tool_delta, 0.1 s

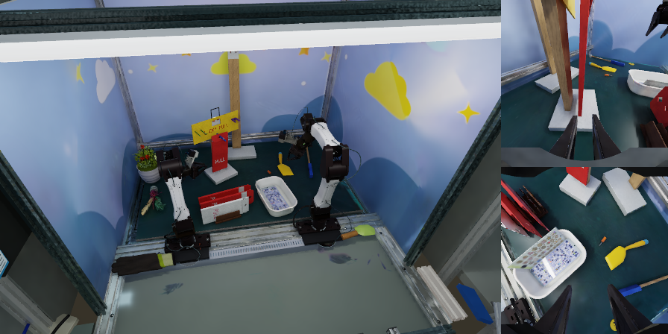R 200 826 1130, -46 86 22, 35 -6 94, 52. L -250 928 1173, 80 17 58, 59 -4 -81, 22. Camera 1051, 0 62 78, 100 0 0

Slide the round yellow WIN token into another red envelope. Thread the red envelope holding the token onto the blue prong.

R456516504496490515501 L500529474499484503501
